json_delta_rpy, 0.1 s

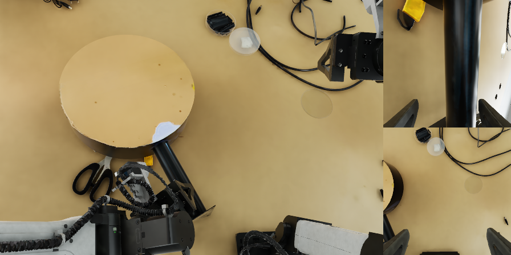R 277 -355 319, 46 0 -89, -1 -100 0, 94. L 109 -79 58, 51 -49 -71, 34 -64 69, 74. Camera -8 -16 712, 39 -15 -91, -5 -99 14

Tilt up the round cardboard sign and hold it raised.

{"left": {"position": {"x": 1.8, "y": -2.2, "z": -2.7}, "rotation": {"roll": 0.1, "pitch": -0.1, "yaw": 0.1}, "grip": 0.78}}
